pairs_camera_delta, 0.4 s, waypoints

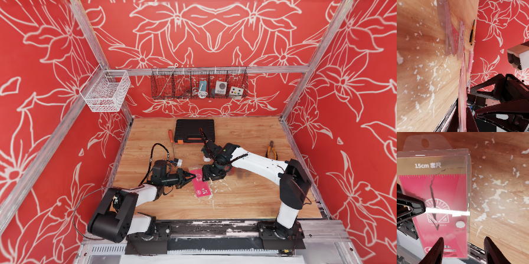R 51 235 814, -32 67 67, 91 3 41, 51. L -27 230 836, 92 -1 39, 27 -69 -67, 8. Camera 897, -2 -64 -77

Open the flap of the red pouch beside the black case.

R: position x=-2 y=+4 z=-1 rotation rx=-0.8 ry=-1.4 rz=-0.5 grip=-1 | L: position x=+0 y=-2 z=-1 rotation rx=-0.3 ry=+0.2 rz=+0.0 grip=-8
